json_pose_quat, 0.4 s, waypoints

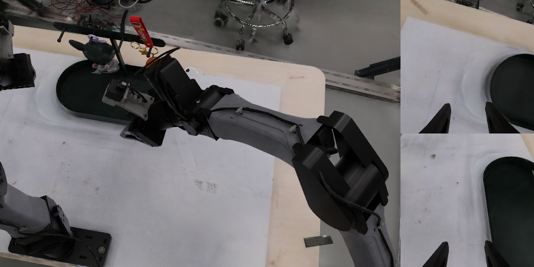R 251 219 98, 0 76 -65, 100 -5 -6, 46. L 325 480 112, 50 13 -86, 29 -96 3, 45. Camera -87 7 827, 43 7 -90, 17 -99 0
{"right": {"position": [0.251, 0.219, 0.098], "rotation": [0.307, -0.665, -0.619, -0.285], "gripper": 0.046}, "left": {"position": [0.325, 0.480, 0.112], "rotation": [0.026, -0.952, -0.146, -0.268], "gripper": 0.045}}

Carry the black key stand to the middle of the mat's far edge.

{"right": {"position": [0.249, 0.218, 0.114], "rotation": [0.301, -0.651, -0.629, -0.300]}, "left": {"position": [0.327, 0.479, 0.118], "rotation": [0.031, -0.955, -0.104, -0.275], "gripper": 0.046}}
